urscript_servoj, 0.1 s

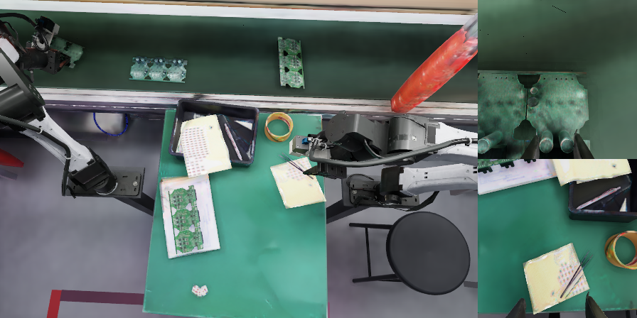R joints 81 59 59 -57 -4 -6, 30 -149 202, 2 56 -83, 100 -3 0, 47. L joints 37 107 70 -32 33 51, 383 583 68, 57 -25 -78, -36 -93 4, 26. Camera -198 13 962, 29 1 -96, 4 -100 0
servoj([1.4125, 1.0321, 1.0357, -0.9898, -0.0629, -0.1002]) # right
rq_move(124) # right
servoj([0.6383, 1.8748, 1.2274, -0.5568, 0.5775, 0.8838]) # left
rq_move(182) # left

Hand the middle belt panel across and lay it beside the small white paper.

servoj([0.5919, 1.7187, 1.1516, -0.5892, 0.5586, 0.8753]) # left
rq_move(212) # left
